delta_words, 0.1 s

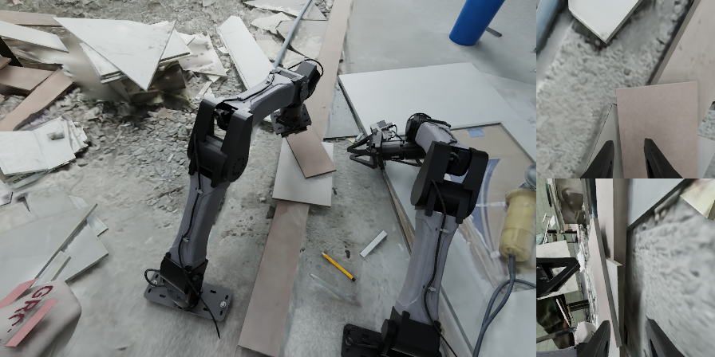R 253 665 587, -86 42 30, 42 91 -6, 35. L 62 625 637, 5 94 35, 96 -14 25, 29. Camera 709, -1 80 59, 100 1 0

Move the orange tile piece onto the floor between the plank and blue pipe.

R close 1 L right 3 down 19 tipaway 0 open 1
